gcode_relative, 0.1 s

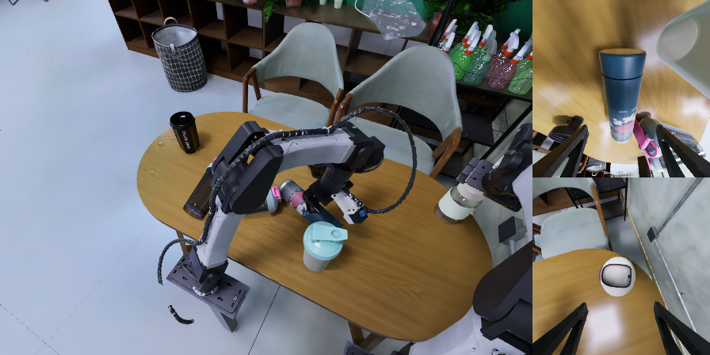R 473 -307 201, 58 -17 -80, -29 -96 -1, 87. L 312 47 110, 5 13 -99, -92 39 1, 88. Camera -119 3 714, 56 28 -78, 46 -89 0

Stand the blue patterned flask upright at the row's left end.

T1 G91 G1 X0.0 Y0.0 Z0.0 A0.0 B0.0 C0.0 S87.4
T2 G91 G1 X1.0 Y1.6 Z-9.8 A-0.1 B-0.1 C0.0 S87.5
